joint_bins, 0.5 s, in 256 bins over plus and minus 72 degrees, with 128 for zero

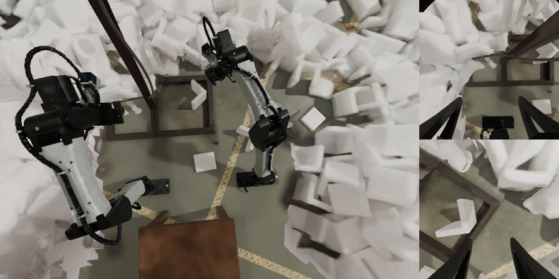R joints 19 123 120 -66 -6 -16, 467 -85 155, 31 20 -93, 58 -82 1, 61. L joints 12 78 98 -83 5 12, 279 303 296, 46 0 -89, -2 -100 -2, 94. Camera 55 2 876, 17 -5 -98, -8 -100 4

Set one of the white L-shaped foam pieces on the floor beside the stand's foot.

137 133 124 139 129 130 168 128 128 128 128 128 128 255
